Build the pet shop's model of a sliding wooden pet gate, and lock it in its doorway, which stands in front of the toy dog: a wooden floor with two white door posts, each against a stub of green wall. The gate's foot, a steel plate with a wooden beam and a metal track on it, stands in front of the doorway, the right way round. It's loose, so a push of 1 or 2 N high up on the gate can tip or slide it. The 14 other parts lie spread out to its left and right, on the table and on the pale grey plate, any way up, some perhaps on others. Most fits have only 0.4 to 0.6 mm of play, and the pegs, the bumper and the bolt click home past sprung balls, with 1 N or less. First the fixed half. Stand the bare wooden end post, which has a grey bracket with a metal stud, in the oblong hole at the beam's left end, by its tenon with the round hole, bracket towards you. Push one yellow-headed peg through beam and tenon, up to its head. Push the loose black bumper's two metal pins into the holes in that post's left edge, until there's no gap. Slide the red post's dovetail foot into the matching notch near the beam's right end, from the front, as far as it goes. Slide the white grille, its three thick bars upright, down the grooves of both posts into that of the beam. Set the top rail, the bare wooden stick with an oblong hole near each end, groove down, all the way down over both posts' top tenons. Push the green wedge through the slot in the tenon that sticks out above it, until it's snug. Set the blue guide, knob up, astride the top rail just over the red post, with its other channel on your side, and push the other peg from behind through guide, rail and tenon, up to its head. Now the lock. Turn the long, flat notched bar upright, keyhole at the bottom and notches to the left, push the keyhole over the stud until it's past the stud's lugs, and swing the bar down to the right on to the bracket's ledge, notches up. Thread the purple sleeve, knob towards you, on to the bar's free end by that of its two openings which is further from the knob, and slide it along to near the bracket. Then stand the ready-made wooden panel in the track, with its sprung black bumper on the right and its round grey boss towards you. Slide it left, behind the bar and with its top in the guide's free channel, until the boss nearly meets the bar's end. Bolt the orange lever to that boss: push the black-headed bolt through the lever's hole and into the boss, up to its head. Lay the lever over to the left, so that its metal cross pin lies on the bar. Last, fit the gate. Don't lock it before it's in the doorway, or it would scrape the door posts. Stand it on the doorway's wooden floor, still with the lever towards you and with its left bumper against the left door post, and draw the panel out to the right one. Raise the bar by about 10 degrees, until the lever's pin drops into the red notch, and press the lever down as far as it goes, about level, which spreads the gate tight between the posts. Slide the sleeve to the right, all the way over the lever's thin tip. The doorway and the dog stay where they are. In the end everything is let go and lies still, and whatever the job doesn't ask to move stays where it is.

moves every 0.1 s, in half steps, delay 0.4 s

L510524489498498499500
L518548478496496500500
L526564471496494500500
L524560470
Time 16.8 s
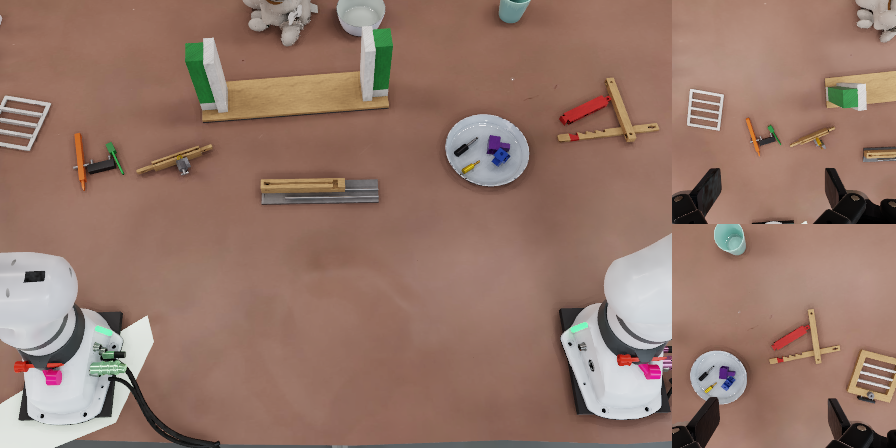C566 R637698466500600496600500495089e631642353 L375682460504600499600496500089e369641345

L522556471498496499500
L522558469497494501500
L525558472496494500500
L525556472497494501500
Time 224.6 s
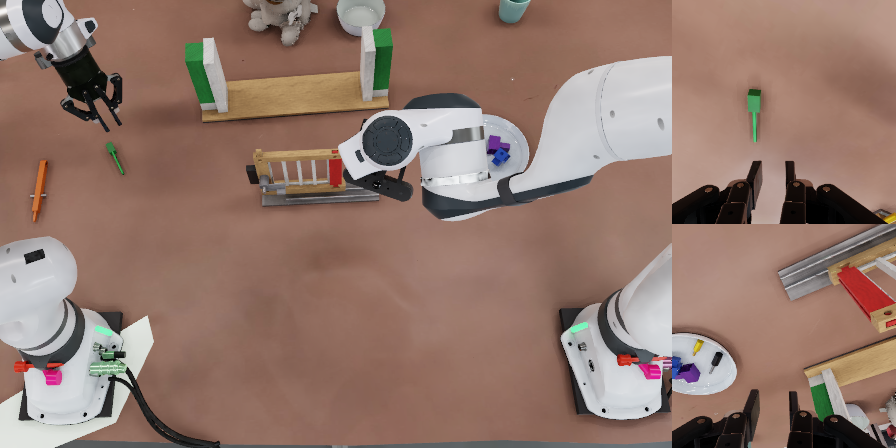C566 R530757412513586550408491538028e613640334 L375785436524590464583501556024e358650364

R512502504498510504500 L486516506500504500500
R513500505498510504500 L484520505500504500500
R509500505498508504500 L487520504501504498500
R506500501499508502500 L489514504
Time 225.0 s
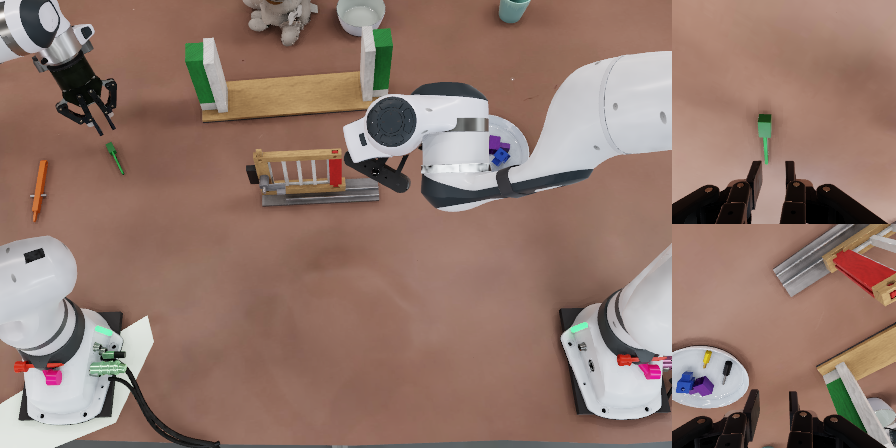C566 R532757414514587547413488548028e614640335 L371790437523590462585500553024e356654369

R508500502499508502500 L489512504501504498500
R509500505499508502500 L488514505
R507500504498508504500 L490516506500504500500
R505500503 L494512504
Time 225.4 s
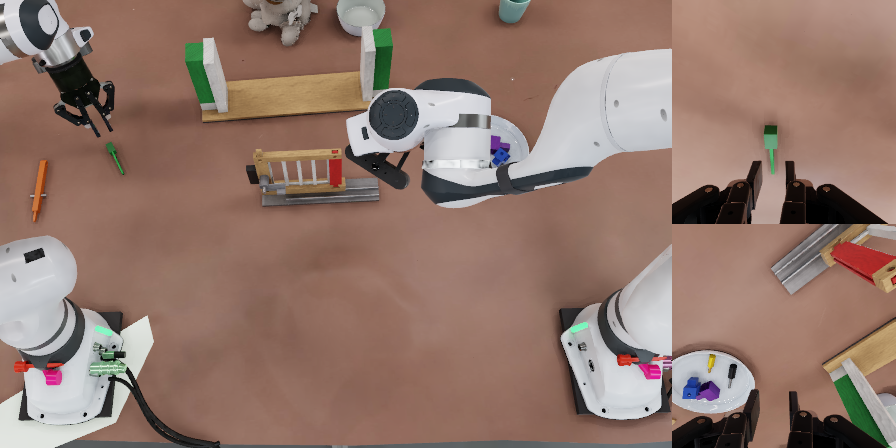C566 R534758414514589544417487554028e614640335 L368793438523590462586500551024e354655371

L497506501
hold
hold
hold
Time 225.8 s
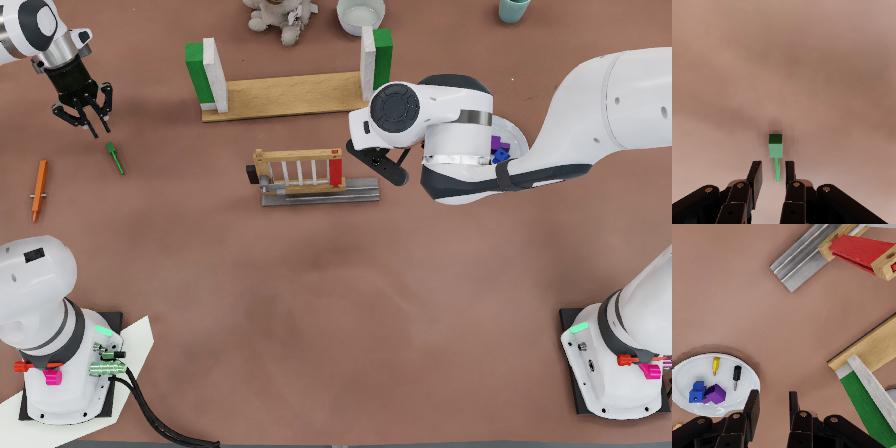C566 R535758415515589542420486558028e614640335 L366795438522589461587500549024e354657372

L503520495500500500506
L508532488500500500506
L510540485
L507530490
L504520493
L503516495
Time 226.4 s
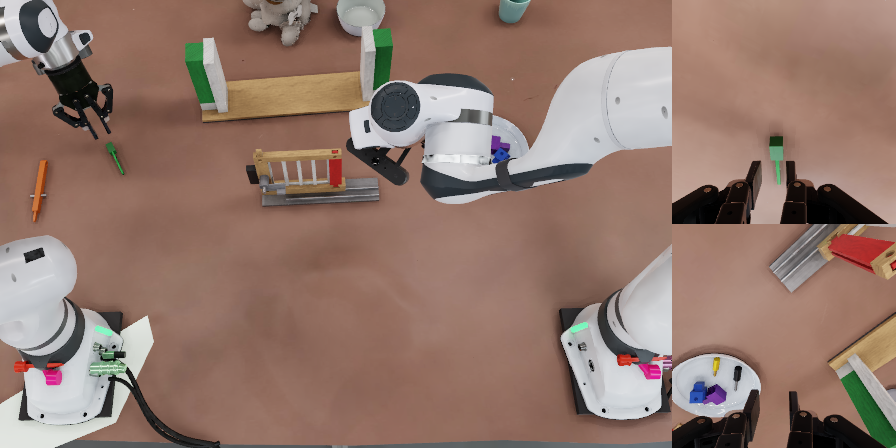C566 R535758415515589543420486558028e614640335 L367798437522589461587500549030e353657373

L504516493
L503516495
L503516495
L502514496
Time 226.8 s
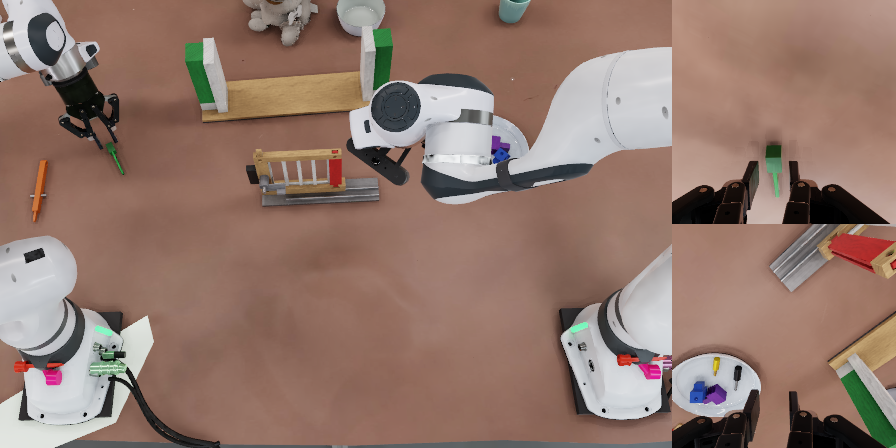C566 R535758415515589543420486558028e614640335 L368802435522589461587500549030e353659374

L502512496
L501508498
L501506498
hold
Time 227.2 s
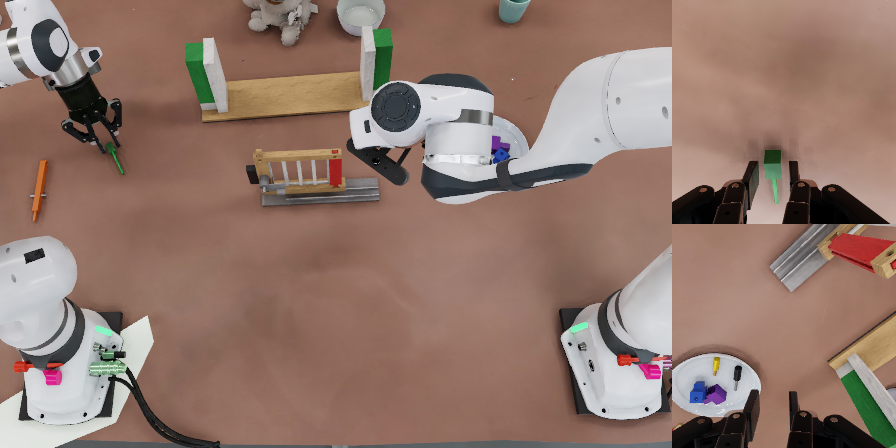C566 R535758415515589543420486558028e614640335 L369805434522589461587500549030e353659375

hold
hold
L498502499500500500470
L500502500500500500470
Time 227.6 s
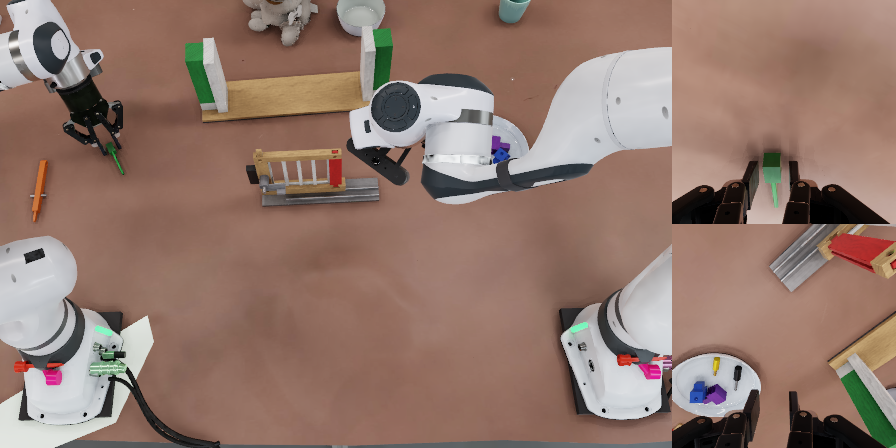C566 R535758415515589543420486558028e614640335 L369805434522589461587500549030e353660375

L500502500500500500472
L500500500500500500483
L500500500500500500485
L500500500500500500485
L500500500500500500485
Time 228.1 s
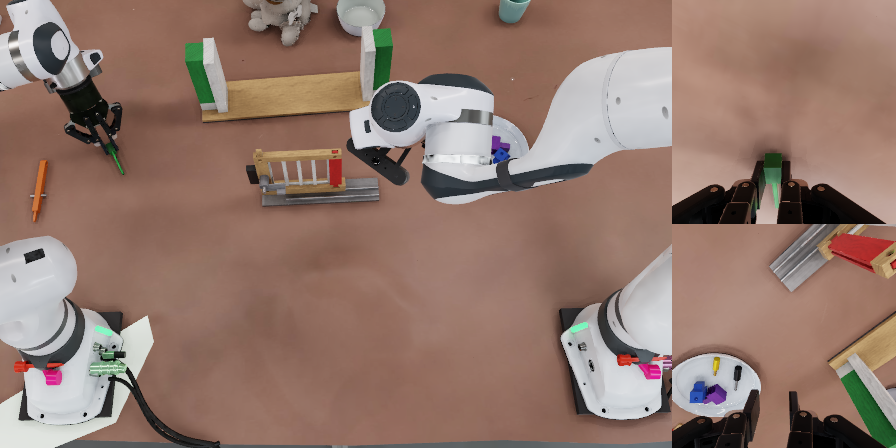C566 R535758415515589543420486558028e614640335 L369805434522589461587500549014e353660375

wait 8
R486502497495506511500 L499488502
R473504495486514522500 L499474502
R468504497482516527500 L512450499
R468504497480516526500 L524434497498502499490
R465506494480516526500 L543440495500506500490
R464508495480514526500 L552452495500508500490
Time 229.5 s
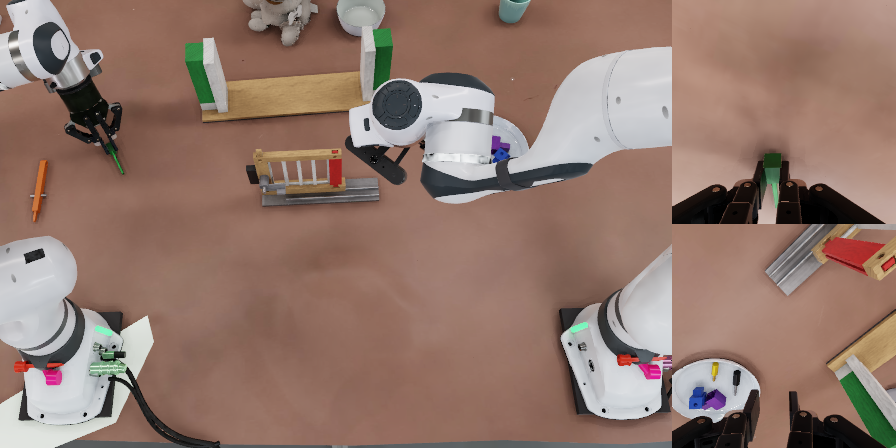C566 R533758414510592539424482563028e615640335 L369804434522590461587500549014e354658374

R465506498481514524500 L560460492500508500490
R464508495480516526500 L558458491498508499490
R464506495480516526500 L557460493498508499490
R466506496482514527500 L559464494498508499490
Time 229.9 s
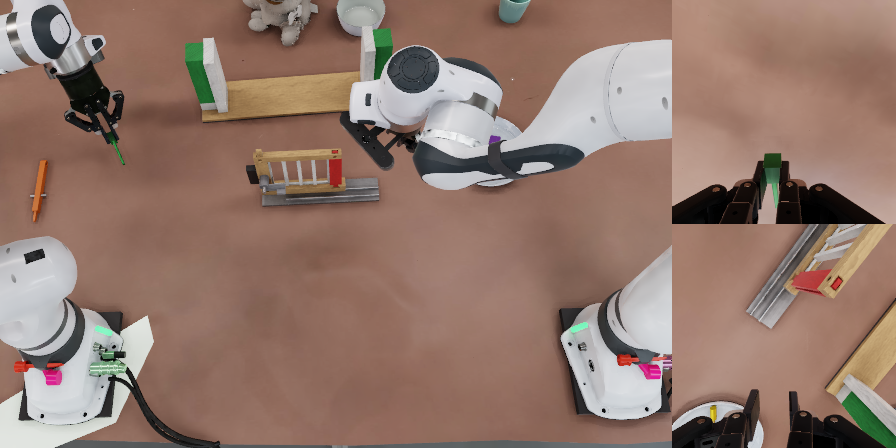C566 R526759414496596526437477574028e614640337 L376793434520590461589500545014e357654369

R464506495482514527500 L563466496500508500490
R464506495482516527500 L561464495500508500490
R464506495480516526500 L561466495500508500490
R464506495480514526500 L561468495498508499490
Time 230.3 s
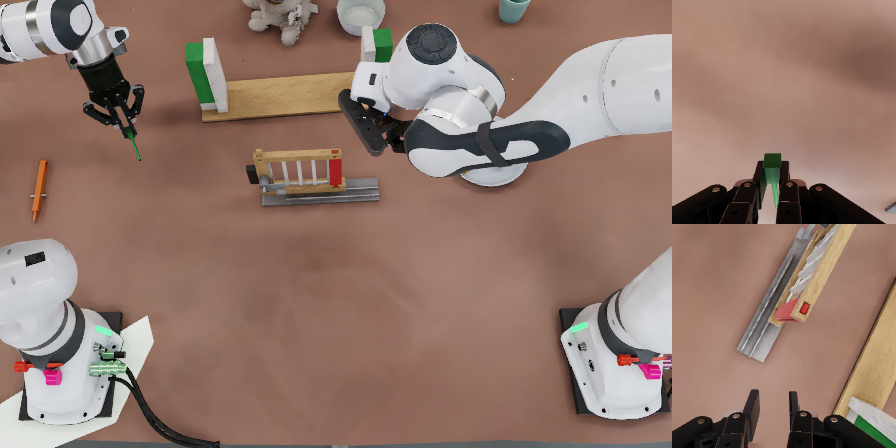C566 R519759413480597515451477584028e613641339 L389786433518589459592500539014e362651366

R462506496482514527500 L563470496498508499490
R462506496482516527500 L565468495500508500490
R462506496482516527500 L565470495500508500490
R462504496481514529500 L564472494498508499490
